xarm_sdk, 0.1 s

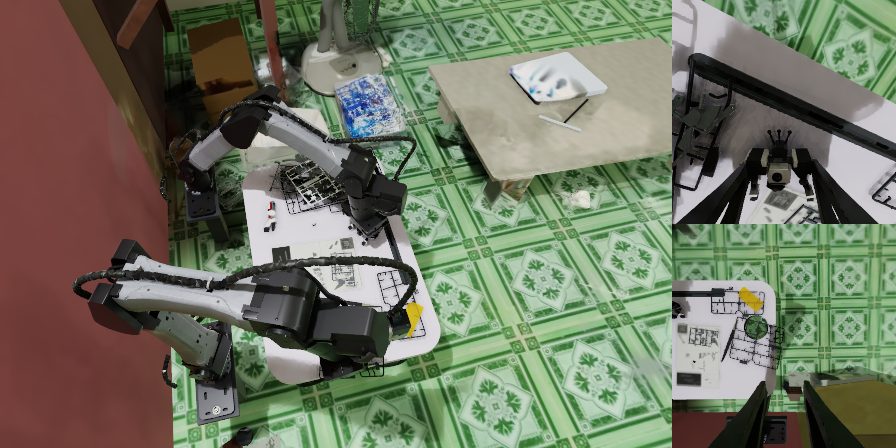R 280 -344 494, 40 0 -92, 0 -100 1, 39. L 407 12 286, 16 6 -98, 42 -91 1, 62. Camera 199 -537 1223, 12 52 -85, 98 -22 0
right.set_servo_cartesian([280.3, -343.7, 493.9, 179.7, -23.6, 0.3])
right.set_gripper_position(356)
left.set_servo_cartesian([406.5, 12.3, 286.4, 179.3, -10.1, 24.8])
left.set_gripper_position(564)

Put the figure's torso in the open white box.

right.set_servo_cartesian([280.0, -343.9, 493.8, 179.6, -23.6, 0.3])
right.set_gripper_position(360)
left.set_servo_cartesian([404.9, 16.7, 312.8, 179.2, -10.0, 24.6])
left.set_gripper_position(522)
